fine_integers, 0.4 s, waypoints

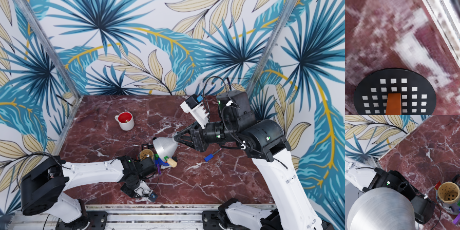R 168 -92 425, 18 85 -49, 77 -44 -47, 22. L 125 90 32, -1 1 -100, -85 53 1, 29. Camera -109 -65 883, 62 -1 -78, 0 -100 1
16835,-9191,42540,-20079,-8352,-7226,2207,12458,8968,3224,15200,-27467,-177,2941

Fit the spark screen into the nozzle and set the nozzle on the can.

16853,-9182,42537,-20104,-8337,-7230,696,12533,8699,2928,15185,-27495,-62,3018
